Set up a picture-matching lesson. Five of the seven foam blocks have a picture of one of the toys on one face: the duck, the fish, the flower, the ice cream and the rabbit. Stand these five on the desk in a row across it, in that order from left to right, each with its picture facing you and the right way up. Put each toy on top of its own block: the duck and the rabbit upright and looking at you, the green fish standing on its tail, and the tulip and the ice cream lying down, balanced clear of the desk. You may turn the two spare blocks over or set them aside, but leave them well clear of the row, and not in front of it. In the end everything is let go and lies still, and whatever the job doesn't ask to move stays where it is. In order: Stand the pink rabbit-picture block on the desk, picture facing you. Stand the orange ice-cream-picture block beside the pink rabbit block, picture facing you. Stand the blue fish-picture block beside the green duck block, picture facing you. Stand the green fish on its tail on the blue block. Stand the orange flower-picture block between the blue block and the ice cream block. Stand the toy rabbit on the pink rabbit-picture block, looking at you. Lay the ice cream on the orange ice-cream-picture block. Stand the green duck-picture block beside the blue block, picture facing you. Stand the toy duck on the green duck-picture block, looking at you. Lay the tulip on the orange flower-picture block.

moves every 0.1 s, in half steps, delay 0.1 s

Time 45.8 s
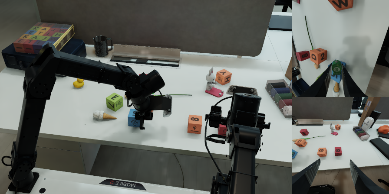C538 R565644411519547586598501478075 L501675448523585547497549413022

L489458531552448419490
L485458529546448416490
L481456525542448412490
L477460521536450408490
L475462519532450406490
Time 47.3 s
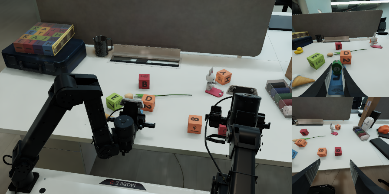C538 R565644411519547586598501478075 L488673455516504599599506484022

L498504500
L498504500
hold
hold
hold
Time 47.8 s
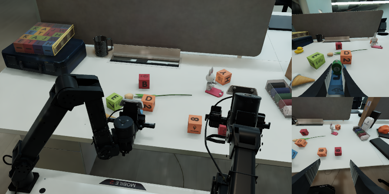C538 R565644411519547586598501478075 L488674455515503599599505484022

hold
R501492514500498498500 L500500500500500500516
R499486526498496498500 L500500500500500500516
R479490557490474492500 L500500500500500500512
R458500582483452489500
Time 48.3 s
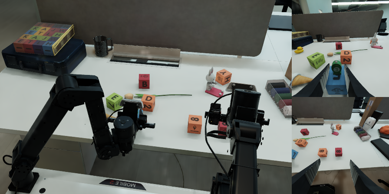C538 R565643414517550585598500481075 L487674455515503599599505485036

R436514595479434487500 L495490488500504500513
R428520593481428487500 L493478474500508500512
R426524590486424491500 L458454462498520504507
R424528588490424492500 L424438455496530508500
R420528586496422498500 L396440469493530512527
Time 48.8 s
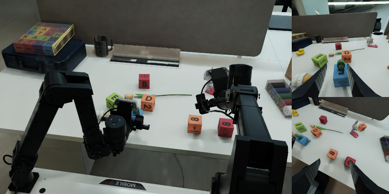C538 R551649435479565573595495532075 L481668449523504597597507476048

R420528584498422500500 L387452481489528515527
R418530584502424506500 L391470487485522517515
R416530580504426510500 L401482487483516519500
R415534576507428516500 L407492488481510519500
R415532574509430522500 L407496490479506519500
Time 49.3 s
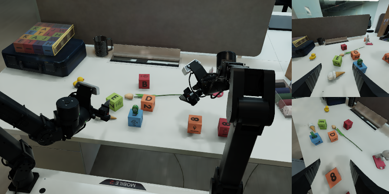C538 R534658458440565547562500579075 L455653446537513592592510461074

R417536564509438524500 L397498489473498517500
R418538554509444524500 L387490489469492513500
R437528529507462518500 L377488486464480508500
R456522508503478512500 L371486484462472504500
R478504497500490506500 L379490480464466496500
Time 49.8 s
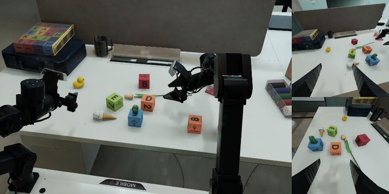C538 R518668473418553522526501597075 L426646445526531592595508471074

R490496494500494504500 L391490475470464491500
R494494494 L431502469480474491500
R496496492 L464510468488486495500
R496496492 L491510478492498496500
R496496492 L498502492
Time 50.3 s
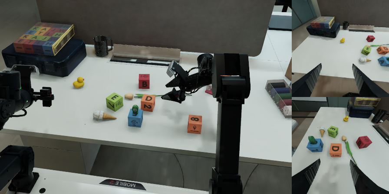C538 R517669473417552520523500597075 L406644439506545589600500493074

R496496494
R498498496
hold
hold
hold
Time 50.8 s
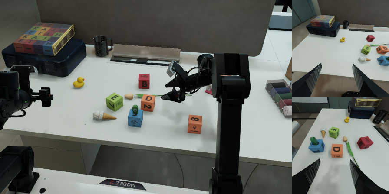C538 R516668473416551519523501597075 L406644439507546589600499493074

hold
hold
R482518505
R462538510
R449554514
R449558518
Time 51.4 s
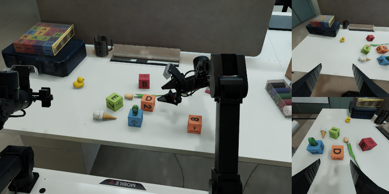C538 R511672473415550518521501598075 L406644439507546588600499493074

R471538515
R477532515
R475534517
R475536515
R478530509
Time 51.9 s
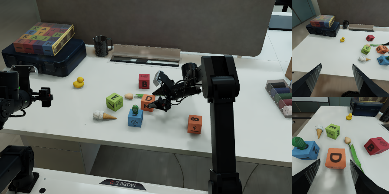C538 R503681475415550518521501598075 L406644439507546588600499493074

R490518510
R496514510
R500510508
R500506506
R502504506502504500460
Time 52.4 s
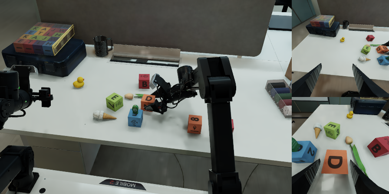C538 R500684476415550518521501598075 L406644439507546588600499493074

R502504506502502498460
R502502506502502498466
R502502504500502498481
R502502504500502498482
R502502502502502500482
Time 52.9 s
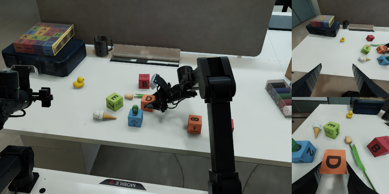C538 R500685476416551518522501598047 L406644439507546588600499493074

hold
R500486502
R500468500
R500452500
R500440500
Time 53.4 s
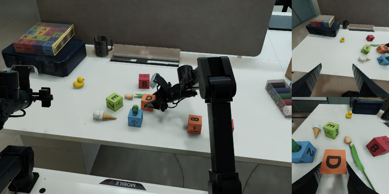C538 R500683476416551519523501597047 L406644439507546588600499493074

R500460498
R500484496
R498496496
R498496498
R498496498
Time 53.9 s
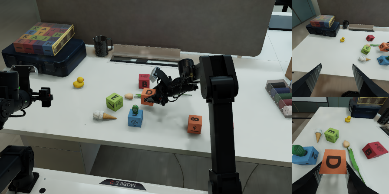C538 R500677477416551520523500597047 L406644439507546588600499493074

R500496498
R500496498
R500496498
R500496498
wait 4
R500476498498500498490
R502454496
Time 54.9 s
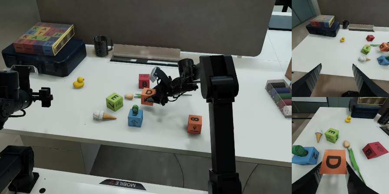C538 R500676476416551519523501597047 L406644439507546588600499493074

R515434471495504470490
R527430445489508444490
R538454420486504423490
R546482412484498413490
R554508409484488405490
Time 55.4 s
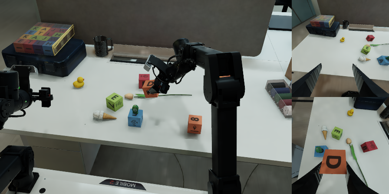C538 R504660466439577518525497597047 L406644439507546588600499493074

R556514409486480405490
R556516413492470408490
R554516417494464410490
R553524425498456412490
R553534429500452414490
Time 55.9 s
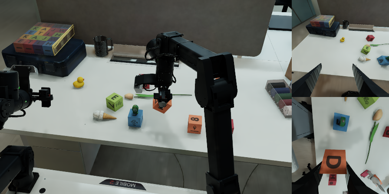C538 R513662446502600505499495600047 L406644439507546588600499493074

R549560442504454424490
R544580454507456434490
R527582481508470458490
R514572499507484478490
R507552512506494490490
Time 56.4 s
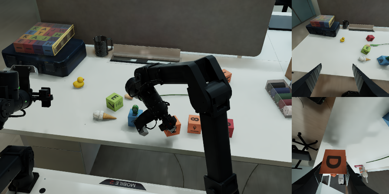C538 R520678433544589514466502594047 L406644439507546588600499493074

R506538508504498492490
R508522506502498492490
R508518504502498492490
R508510504500498494490
R508504504500498494490
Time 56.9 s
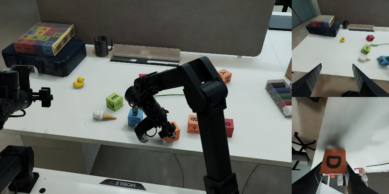C538 R520685434545588516465501594047 L406644439507546588600499493074

R508502502500498494490
R508502502500498494490
R508502502500498494490
R510502502500498494490
R508502502500498494490
R506502502
hold
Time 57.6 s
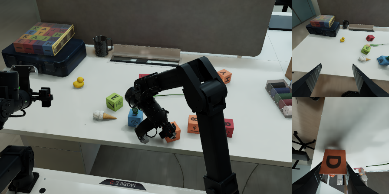C538 R521685434546587517465501593047 L406644439507546588600499493074

hold
hold
R500500500500500500517
R500500500500500500517
R496484498500500500525
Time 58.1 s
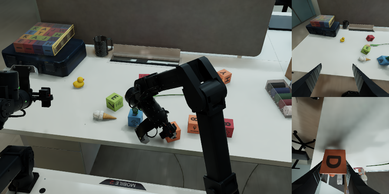C538 R521685434547587517464501593055 L406644439507546588600499493074

R492468496500498500514
R490424494502500504507
R488386495504504508500
R490366496513516517500
R492368494517524527500
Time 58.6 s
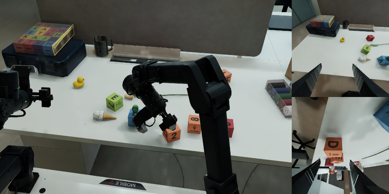C538 R518670435544588520465497594074 L406644439507546588600499493074

R494374498520536535500
R494380502522546539500
R496396506520558545500
R496408508518566549500
R496430510514572553500
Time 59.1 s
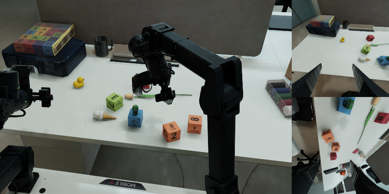C538 R517642438526593525501474596074 L406644439507546588600499493074

R497448512510574554500
R493480514500578550500
R491502518492582546500
R493540516482582539500
R493564514475580531500
